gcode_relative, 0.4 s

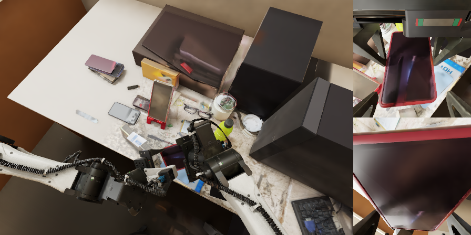R 210 -1 175, 7 45 -89, -66 -65 -38, 89. L 157 40 185, 73 -44 -53, -67 -64 -38, 93. Camera 84 -32 794, 36 17 -92, 42 -91 0

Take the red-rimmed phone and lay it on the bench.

T1 G91 G1 X9.5 Y-28.8 Z-12.1 A0.2 B-0.1 C-0.2 S49.0
T2 G91 G1 X3.6 Y54.3 Z5.9 A-0.6 B0.1 C2.2 S94.0
